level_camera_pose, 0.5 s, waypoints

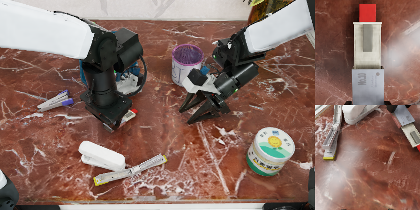R 86 522 415, -76 53 -37, -43 1 90, 38. L -102 522 387, 2 100 3, 78 0 -62, 30. Camera 571, 2 76 65, 100 -2 0
R522631354424553463457501590038 L474630347502600503578500438030

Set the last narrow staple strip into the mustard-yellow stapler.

L478635351522593528578500438027
